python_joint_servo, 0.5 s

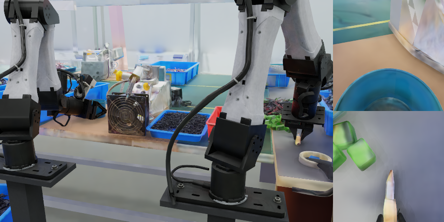R joints -30 102 53 -17 -10 -20, 347 -396 15, 46 -5 -89, -13 -99 -1, 11. L joints 19 120 32 64 36 14, 427 270 16, 89 -32 -32, -34 -94 1, 64. Camera -499 -256 313, 92 26 -28, 27 -96 0
right.servo_j([-0.531, 1.773, 0.934, -0.295, -0.178, -0.354])
right.gripper.move(0.011)
left.servo_j([0.328, 2.092, 0.566, 1.110, 0.636, 0.247])
left.gripper.move(0.064)

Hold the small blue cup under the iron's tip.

right.servo_j([-0.518, 1.611, 0.966, -0.473, -0.220, -0.435])
right.gripper.move(0.000)
left.servo_j([0.340, 2.010, 0.539, 1.050, 0.665, 0.249])
left.gripper.move(0.023)
